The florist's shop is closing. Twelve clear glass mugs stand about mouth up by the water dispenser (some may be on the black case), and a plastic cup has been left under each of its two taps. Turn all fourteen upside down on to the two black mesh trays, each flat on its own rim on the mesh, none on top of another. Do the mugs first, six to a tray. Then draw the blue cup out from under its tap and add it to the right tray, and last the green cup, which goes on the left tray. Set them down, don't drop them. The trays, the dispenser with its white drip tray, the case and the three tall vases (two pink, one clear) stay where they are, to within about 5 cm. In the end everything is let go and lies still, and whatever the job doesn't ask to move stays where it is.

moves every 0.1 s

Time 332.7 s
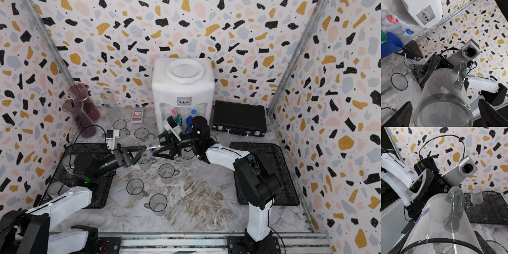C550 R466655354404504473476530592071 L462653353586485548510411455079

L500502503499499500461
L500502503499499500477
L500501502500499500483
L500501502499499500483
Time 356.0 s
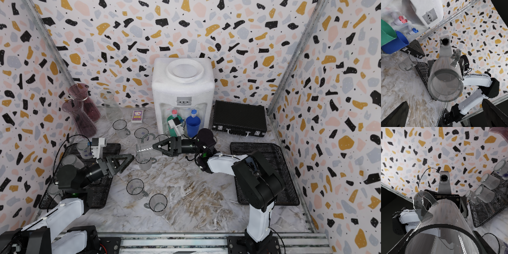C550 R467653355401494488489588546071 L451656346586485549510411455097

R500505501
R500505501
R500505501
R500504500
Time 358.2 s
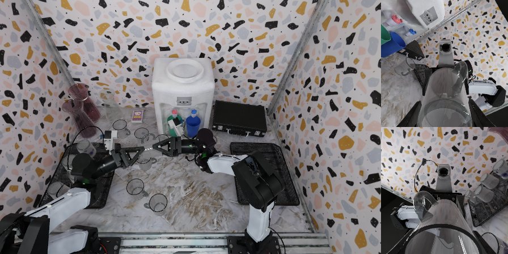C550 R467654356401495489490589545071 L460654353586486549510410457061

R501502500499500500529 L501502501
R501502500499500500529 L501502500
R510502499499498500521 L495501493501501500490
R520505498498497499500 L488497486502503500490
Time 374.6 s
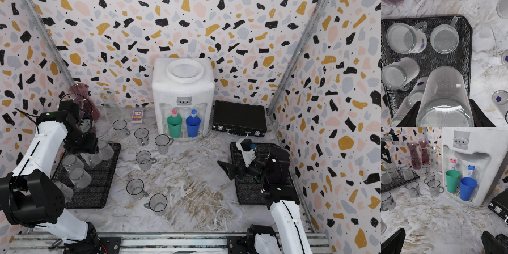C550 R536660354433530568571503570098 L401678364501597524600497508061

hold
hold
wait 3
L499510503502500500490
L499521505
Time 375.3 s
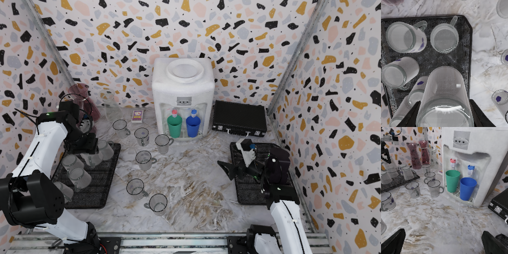C550 R536660354433530568571503570098 L401679363501597524600497508061

L498537506503500500490
L498545509504500500490
L498545510505500501490
L498539512506501501490
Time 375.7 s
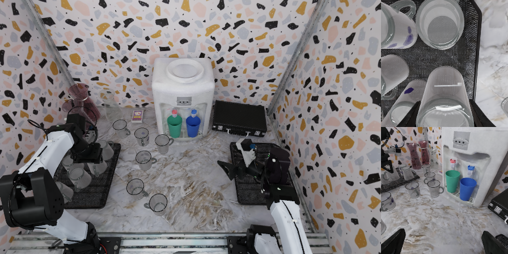C550 R536659354433530568571503570098 L402694361502598521600496508061

L497529514506501501490
L497524513505500501490
L497518511504501501490
L498517508
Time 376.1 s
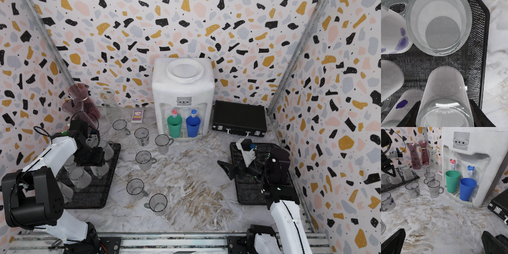C550 R536659354433530568571502570098 L401700362501597524600497508061

L498515505
L498513504500501500490
L498510504499501500518
L498509504499501500518
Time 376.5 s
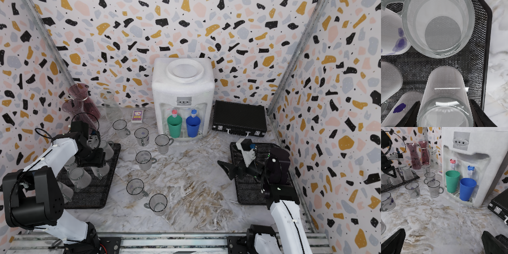C550 R536659354433530568571502570098 L401701363501597526600497508070

L499509504499501500514
L499509502
L499509501
L499509500
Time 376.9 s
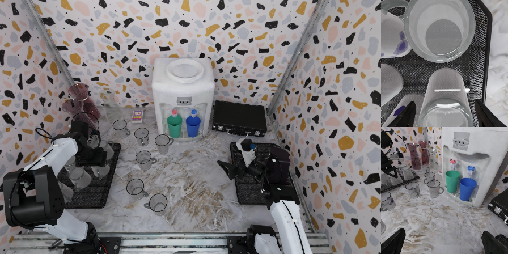C550 R536659354433530568571502570098 L401702363501597526600497508077

L500496498
L500480496
L507453488498509500520
L514431481497518499520
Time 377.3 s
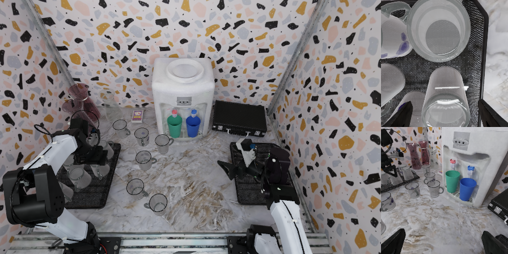C550 R536659354433530568571502570098 L401696364502597524600497504091

L530423469498537500511
L542426459497551500500
L556444447495559501500
L560458441492561501500
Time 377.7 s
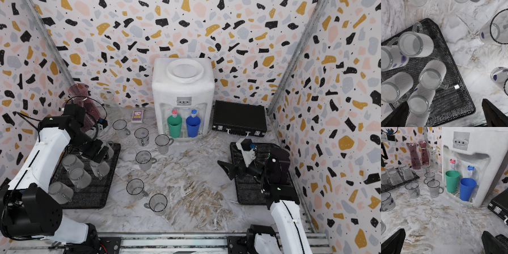C550 R536659354433530568572502570098 L413674357511596524592499460097

L561478441493560502500
L561489444495559502500
L558507449497560502500
L554522454497560502500
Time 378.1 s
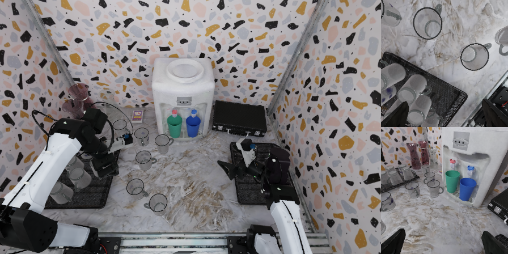C550 R536659354433530568572502570098 L432671343520597512551500414097

L545542465497549502500
L538553479499537500500
L524548488500521499500
L515537494501509499500
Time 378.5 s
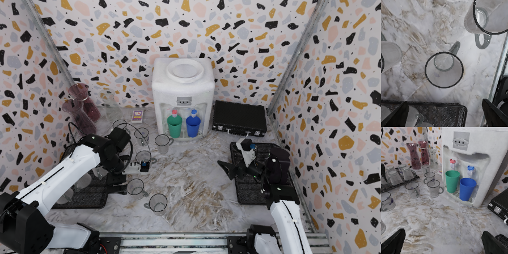C550 R536659354433530568572502570098 L442687334519598498517494402097

L509518500502503498500
L506508500
L504502500
L502501497
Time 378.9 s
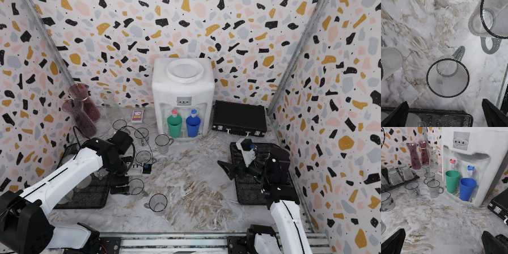C550 R536659354433530568572502570098 L443690335520598501515497401097

L501501494
L501502493
L501501493
L500500494
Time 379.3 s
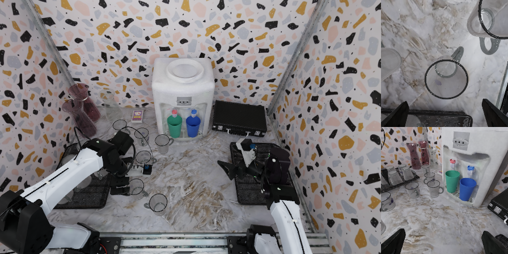C550 R536659354433530568572502570098 L444691334521598500515496401097

L500499496
L499499497
L499499497
L499499498
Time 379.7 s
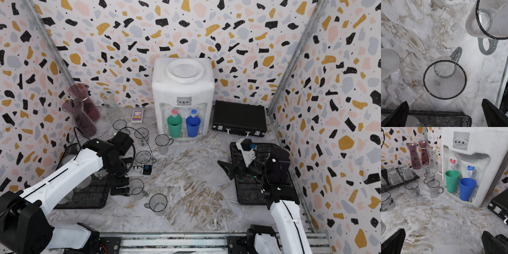C550 R536659354433530568572502570098 L444691334521598499515496401097

hold
hold
hold
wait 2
R498500499 L504509503501499500500
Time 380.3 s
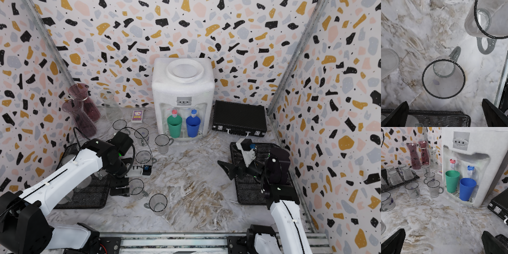C550 R536659354433530568572502570098 L444691333521598499515496401097

R495500497500500501500 L508519505
R485496491500494508500 L512530507503499499500
R473493484499488514500 L514537511504499499500
R463496473497478520500 L513536512503499499500
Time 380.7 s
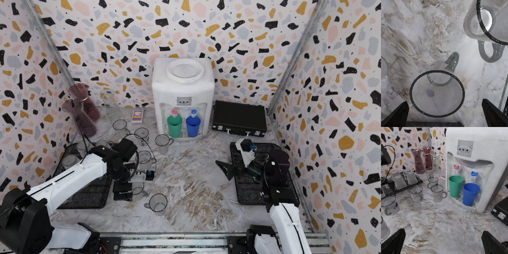C550 R532657352428524565568505573098 L446700332520598497514494401097

R458498463494470524500 L511532513503499499500
R461500457493466523500 L509522513504499499500
R464498453492465521500 L507516510503500499500
R469496462494471516500 L505510508
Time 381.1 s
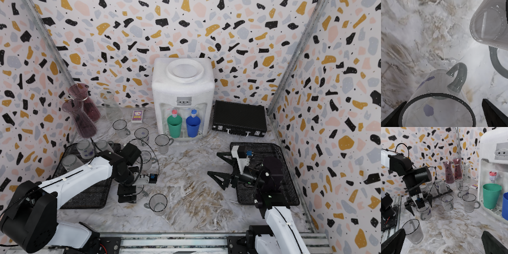C550 R521656340409509540541522588098 L448706333521598498515495401097

R472498472494477511500 L503508507
R474498491496489506500 L502506505
R475498505498499503500 L502505504
R479499505498501501500 L501504504500500501460
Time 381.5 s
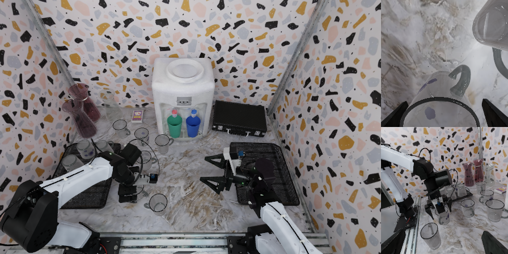C550 R512655335403504525525528593098 L448707333521598499514496401088

R484498503499500501500 L501504504500500501460
R492497503 L500493502500500501475
R496498501 L499481500500500501481
R498499502 L505464504501494496481
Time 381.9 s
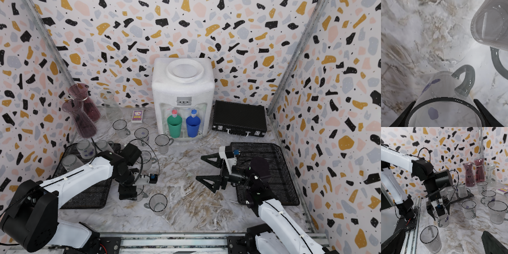C550 R509655336403504525525528593098 L448706332521598497515494401073

R498500501 L513449510504487489481
R498500501 L531449526507475473490
R498500501 L545455535508465459490
L550462537502462450490
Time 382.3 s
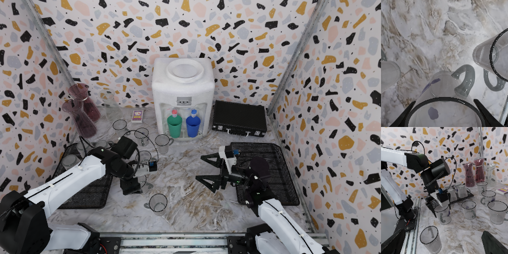C550 R509655336403504525525528592098 L455696337540591508536492407073

L552462537500464446490
L554452533495470443490
L555439530495475440490
L556427526492482439490
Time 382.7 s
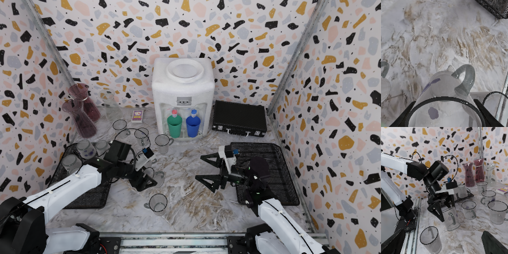C550 R509655336403504526526529592098 L466693342568571518556466425073

L554419521490488439490
L551414513488497441490
L547413506488504444490
L541417494487513450490
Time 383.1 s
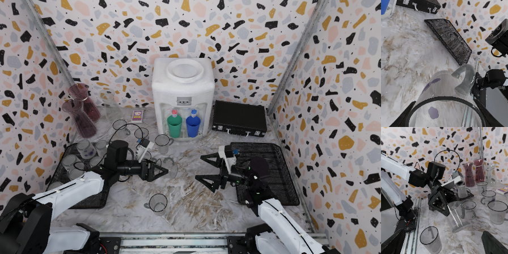C550 R509655336403504526526529592098 L480678346594529521535423446073

L536420483487519454490
L531423474489524461490
L527427468490526466490
L524438477498519476490
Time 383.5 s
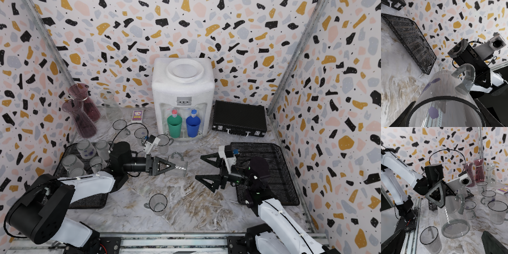C550 R509655336403504526526529592098 L490667342600500502501407464073

L520448487506511484490
L512456496511504488490
L506462504513500490490
L501471506512498492490
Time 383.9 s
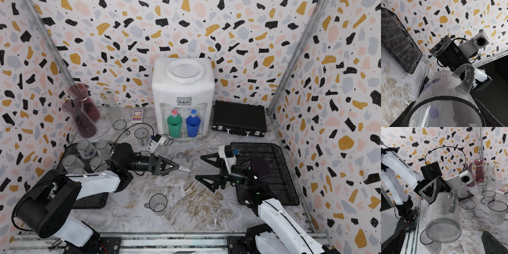C550 R509655336403504526526529592098 L494661339600493494492406466073

L501476506511498493490
L501476506511498493490
L501476506511498493490
L500478505510498494490
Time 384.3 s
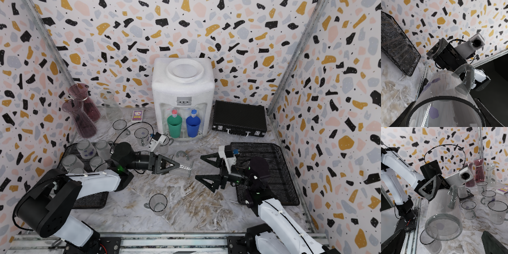C550 R509655336403504526526529592098 L494658339599491494489408463073

L500484503508498496490
L499490502505498497490
L499494501503499498490
L499496501502499499490
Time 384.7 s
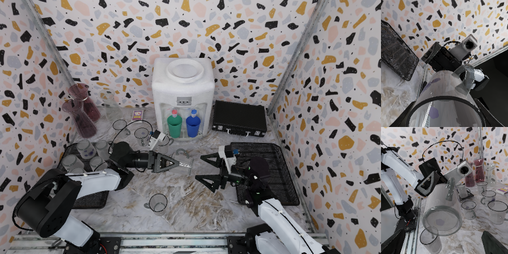C550 R509655336403504526526529592098 L494655339599488494487410458073

L500498501
hold
hold
hold
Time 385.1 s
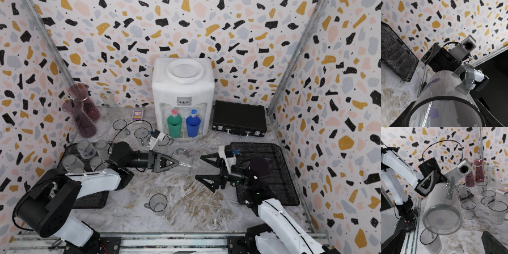C550 R509655336403504526526529592098 L494655340599488494487410458073

hold
hold
R492500505500502500500
R484499510501504500500
R477499513501505500500
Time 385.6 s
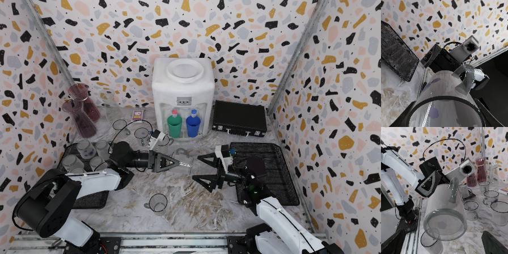C550 R505655337403504524524530592098 L494655340599488494487410458073

R476498515502506500500
R480497512502504500500
R485496508503503501500
R492497505503502501489
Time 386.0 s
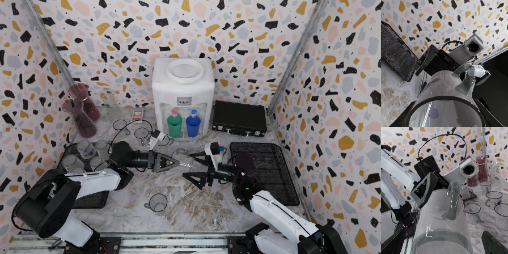C550 R498656339403505525525531592096 L494655340599488494487410458073

R496498502502501501489
R500498502502501501460
R500498502502501500461
R501498501502501500477
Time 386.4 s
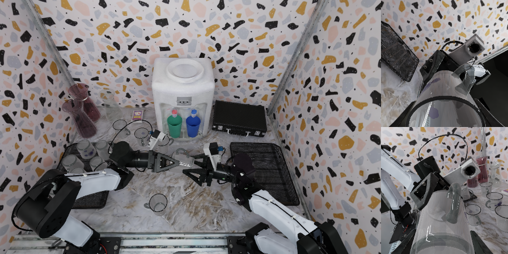C550 R497656339403505525525530592065 L494655340599488494487410458073

R501498501501501500484
R501498501501501500484
R501498501501501500484
R501498501 L499500500500500500526
R501498501 L499500499500500500526
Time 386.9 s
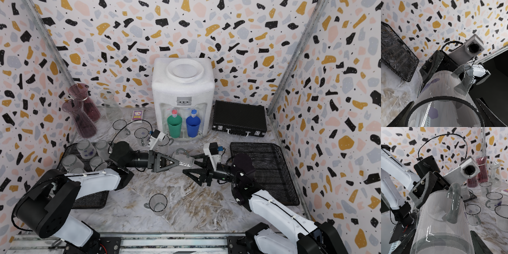C550 R497656339403505525526531592065 L494654340599488494487411457087

R508499497501499500490 L491501498500501500520
R515497491502496501490 L483506496499503501500
R533496484500494501490 L465511495498504502500
R547500478498493500490 L450516492496506503500
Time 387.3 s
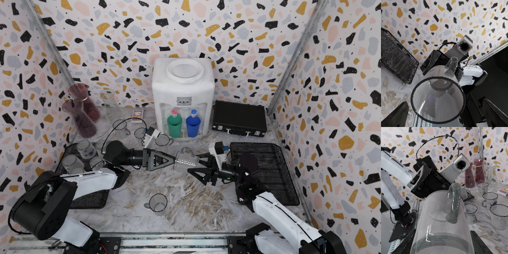C550 R504654339404504527527529592065 L488652341599486495485413453097

R556504500489507495490 L470525511494496507500
R556507523481520492490 L497531530494486509500
R558509542474530488490 L521543533495482518500
R563508551472537485490 L530554535497479525500
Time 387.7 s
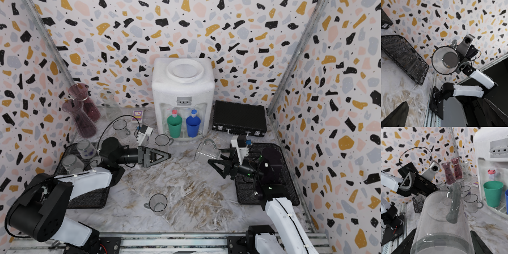C550 R523651349414515549551536579065 L486656348600493506497413451097

R570513544469537484490 L527566520499482535500
R576519534467536483490 L520577506501485543500
R582524520465534484490 L506580487503492550500
R585526509465532484490 L495578474504497554500
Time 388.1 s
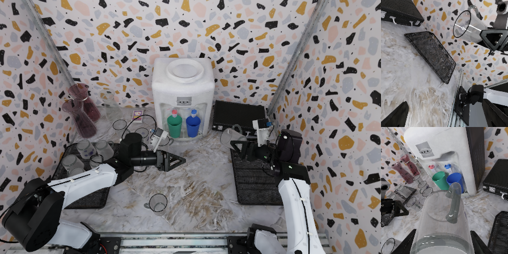C550 R549651365445544571583540539065 L496668350595525520532422446097

R587528497464530484490 L480570461506504556500
R587529490463529485490 L470562453506510557500
R586532479460527485490 L457552448507516557500
R584533471458527486490 L448543446506520557500
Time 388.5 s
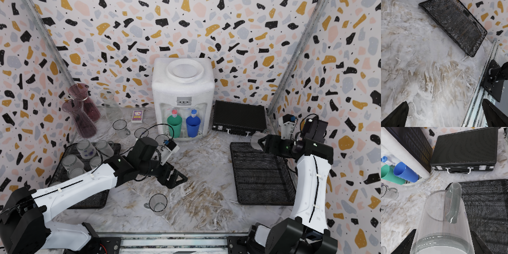C550 R580657367480575564595530495065 L494677338575563519557452433097

R576534457454526488490 L437533445505524556500
R569534446451526489490 L431524445505527556500
R551533432448523493490 L424516448504530555500
R538531422446522496490 L420510450503532554500
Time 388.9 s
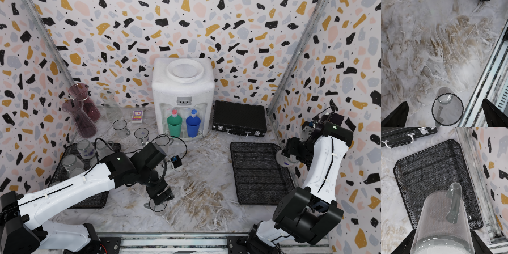C550 R604666355505596527592506462065 L481678325544589513550488414097

R519537435457517501490 L440518462499524540500
R507543452469512504490 L461527473496516527500
R496542471483507507490 L477536481493507517500
R491541482490505508490 L486541485492503512500
